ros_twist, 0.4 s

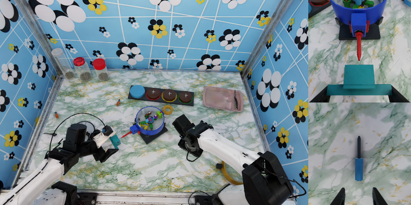R 226 -197 54, 20 -13 -97, -52 -85 0, 38. L 226 161 88, 45 -62 -64, -81 -59 -1, 79. Camera -93 -31 884, 56 1 -83, 2 -100 1

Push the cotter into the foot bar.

right_twist: {linear: {x: 0.006, y: -0.003, z: -0.042}, angular: {x: 0.00, y: 0.01, z: 0.00}}
right_gripper: {position: 0.037}
left_twist: {linear: {x: 0.000, y: 0.000, z: 0.000}, angular: {x: 0.00, y: 0.00, z: 0.00}}
left_gripper: {position: 0.038}
